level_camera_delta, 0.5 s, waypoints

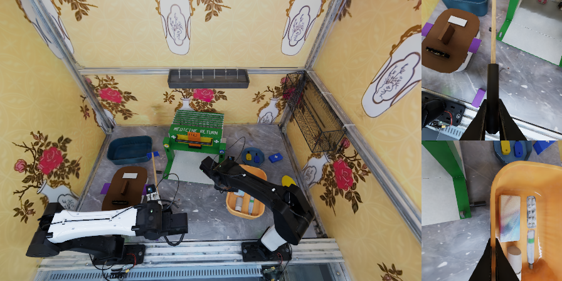R 95 772 381, 28 90 33, 95 -20 -26, 5. L -193 724 245, -17 81 56, 95 0 30, 18. Camera 895, 1 77 64, 100 -1 0

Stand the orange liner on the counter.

R563512529503546495495 L500500500500500500482
